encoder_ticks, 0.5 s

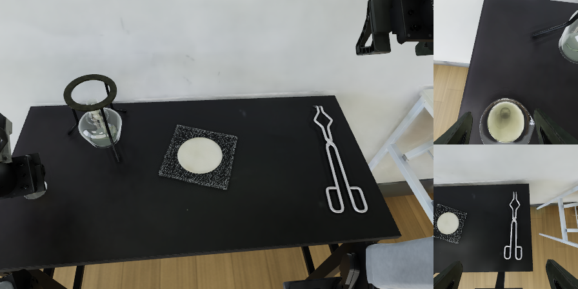R joints -13 76 98 -84 -7 -10, 272 -291 322, 50 1 -87, -2 -100 -2, 92. L joints 23 63 22 -11 9 11, 263 331 60, 63 9 -77, 15 -99 0, 70. Camera -83 10 573, 61 -9 -79, -9 -99 4
1897,2909,3167,1095,1970,1932,92,2304,2763,2300,1928,2150,2173,70

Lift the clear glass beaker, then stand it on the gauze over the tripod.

1897,2909,3167,1095,1970,1932,92,2299,2806,2269,1990,2143,2172,69
